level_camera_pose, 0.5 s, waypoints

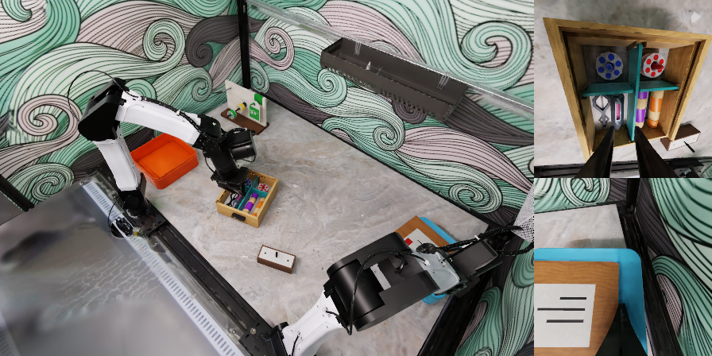R 482 747 307, 56 74 37, 57 -2 -82, 0. L -95 743 562, 22 98 -3, 90 -21 -39, 29. Camera 821, 0 77 64, 100 0 0
R621687327556574537557498418000 L476686391522598497590479461029

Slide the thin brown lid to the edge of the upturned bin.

R618687327554576537556500417000 L470677395514598510591491460028
